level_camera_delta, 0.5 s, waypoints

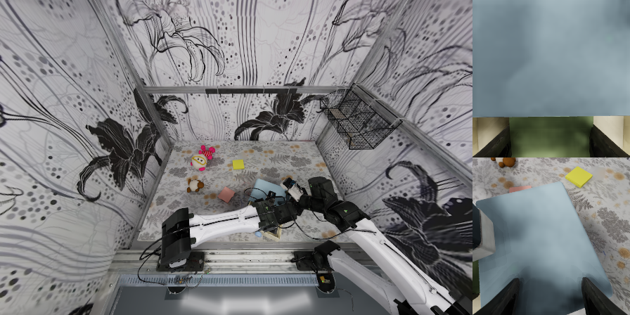R 216 619 273, -54 69 47, 66 0 75, 66. L 117 667 196, 13 94 30, 91 1 -41, 75. Camera 799, 0 77 64, 100 0 0

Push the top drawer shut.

R505525490491499494501 L499484497500499500516
